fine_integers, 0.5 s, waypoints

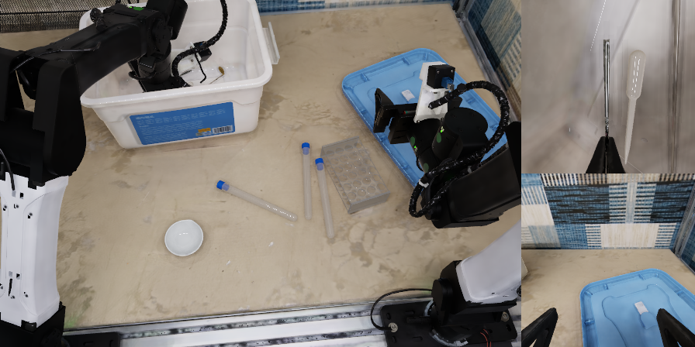R 368 -305 126, 99 4 -12, 3 -100 -3, 94. L 505 156 43, 38 18 -91, -80 -42 -42, 3. Camera -119 -1 714, 51 -5 -86, -9 -100 0
36832,-30458,12578,-23189,-72,-20494,9400,50502,15636,4255,-23571,14265,-3376,257

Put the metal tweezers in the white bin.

36833,-30460,12589,-23177,-70,-20512,9400,50539,15693,3007,-23632,14303,-3270,0
